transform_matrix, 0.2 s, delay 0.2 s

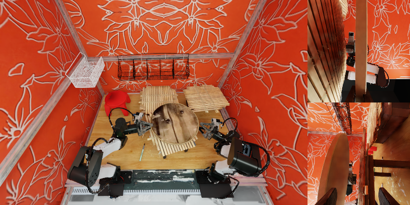R 265 -254 173, 61 79 2, 6 -2 -100, 58. L 243 73 228, 18 -98 0, 0 0 100, 9. Camera -159 35 909, 66 2 -75, 0 -100 -3
right matrix: 0.788 0.065 0.612 0.265 -0.612 -0.025 0.791 -0.254 0.066 -0.998 0.020 0.173; gripper: 0.058
left matrix: 0.984 -0.003 0.178 0.243 0.178 0.004 -0.984 0.073 0.002 1.000 0.005 0.228; gripper: 0.009

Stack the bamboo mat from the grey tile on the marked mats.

right matrix: 0.790 -0.008 0.613 0.258 -0.613 0.002 0.790 -0.251 -0.008 -1.000 -0.003 0.158; gripper: 0.057
left gripper: 0.000
